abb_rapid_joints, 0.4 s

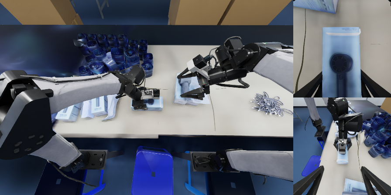R joints 5 90 76 -66 -58 -79, 286 -135 219, 0 86 -51, 100 0 -1, 91. L joints -38 108 71 -34 23 49, 284 17 45, -1 -46 -89, -100 1 0, 70. Camera 51 7 555, 46 1 -89, 1 -100 -1
T_ROB_R: MoveAbsJ [5.5,90.1,76.0,-66.2,-58.2,-79.2], vmax, fine, tool0;
T_ROB_R: g_MoveTo 91.4;
T_ROB_L: MoveAbsJ [-37.6,108.3,71.0,-34.4,22.6,49.3], vmax, fine, tool0;
T_ROB_L: g_MoveTo 70.3;

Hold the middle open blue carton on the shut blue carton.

T_ROB_R: MoveAbsJ [5.5,90.1,76.0,-66.0,-58.2,-79.2], vmax, fine, tool0;
T_ROB_R: g_MoveTo 92.0;
T_ROB_L: MoveAbsJ [-37.5,108.5,71.4,-35.3,22.2,49.3], vmax, fine, tool0;
T_ROB_L: g_MoveTo 90.2;
